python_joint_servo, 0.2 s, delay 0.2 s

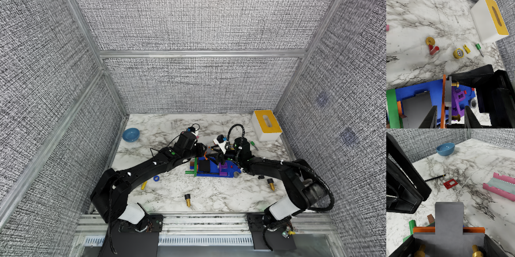R joints 26 91 37 29 -40 -2, 318 -36 143, 37 87 -33, 87 -45 -22, 68. L joints -42 84 57 -9 5 -40, 313 6 189, 54 -60 -59, -26 -79 56, 28. Camera -138 52 897, 64 0 -77, 0 -100 -1
right.servo_j([0.445, 1.583, 0.642, 0.511, -0.694, -0.038])
right.gripper.move(0.068)
left.servo_j([-0.726, 1.474, 0.998, -0.162, 0.088, -0.699])
left.gripper.move(0.028)

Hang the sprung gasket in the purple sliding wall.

right.gripper.move(0.062)
left.servo_j([-0.724, 1.584, 1.029, -0.089, 0.098, -0.705])
